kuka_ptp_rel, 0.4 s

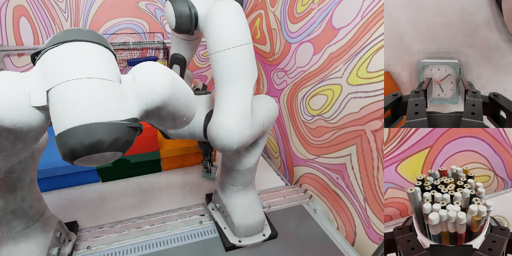R joints 32 21 -22 -130 -45 105 105, 422 -416 153, -31 -83 -47, -93 35 -2, 73. L joints 52 -53 -122 -115 -69 132 45, 178 -274 51, -2 -12 -99, -88 48 -4, 36. Camera -460 -37 644, 83 -21 -52, -25 -97 0

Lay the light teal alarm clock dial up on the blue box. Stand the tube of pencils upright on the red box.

R: PTP_REL {A1 -0.11, A2 -0.37, A3 0.11, A4 0.01, A5 -0.09, A6 -0.30, A7 -0.17}
L: PTP_REL {A1 -0.10, A2 0.18, A3 0.31, A4 0.05, A5 0.51, A6 -0.35, A7 -0.03}
L: GRIP(35.9)
